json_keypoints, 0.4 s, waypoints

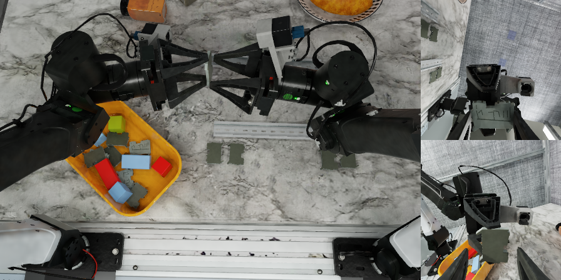R 280 11 216, 12 98 13, 96 -8 -27, 53. L 283 41 219, 19 -98 -4, 25 1 97, 46. Camera 7 -6 712, 30 6 -95, 2 -100 -5
{"right": {"points": [265.7, -107.1, 200.1, 245.2, 14.1, 225.2, 315.5, 7.9, 205.8]}, "left": {"points": [260.5, 158.3, 224.1, 291.4, 40.8, 251.2, 274.8, 40.3, 187.1]}}

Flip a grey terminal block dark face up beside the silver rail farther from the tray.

{"right": {"points": [267.7, -97.9, 200.5, 249.0, 23.4, 226.1, 319.2, 16.3, 207.1]}, "left": {"points": [260.5, 158.3, 224.0, 290.1, 40.8, 246.2, 276.2, 40.3, 192.1]}}
